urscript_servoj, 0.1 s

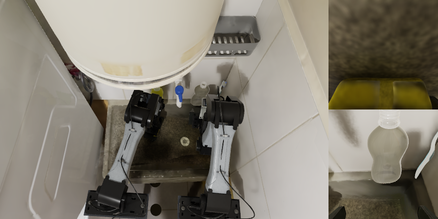R joints -2 151 40 82 -4 -3, 431 -158 138, 87 4 -48, 5 -100 1, 84. L joints -12 179 109 -27 4 -87, 386 63 -68, -13 -4 -99, 96 -26 -11, 92. Camera -42 4 1097, 44 1 -90, 6 -100 1
servoj([-0.0315, 2.6314, 0.6985, 1.4274, -0.0644, -0.0445]) # right
rq_move(24) # right
servoj([-0.2053, 3.1238, 1.9006, -0.4627, 0.0717, -1.5152]) # left
rq_move(0) # left

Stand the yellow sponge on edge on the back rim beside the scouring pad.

rq_move(23) # right
servoj([-0.1993, 3.1248, 1.8992, -0.4541, 0.0545, -1.5025]) # left
